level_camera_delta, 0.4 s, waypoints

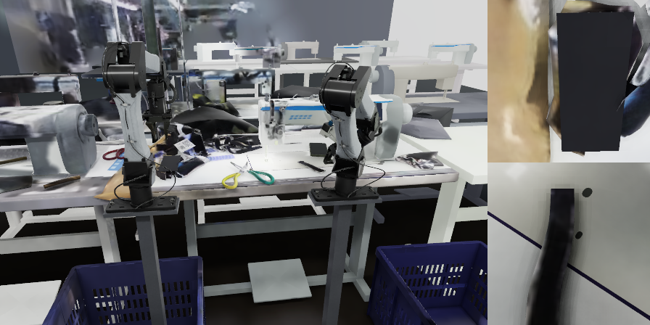R 300 465 1135, -48 70 52, 75 2 67, 18. L -298 372 1155, 0 100 5, 100 0 8, 36. Camera 510, 0 38 92, 100 1 0

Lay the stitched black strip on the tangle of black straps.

R483519493479503483523 L500500500500500500501
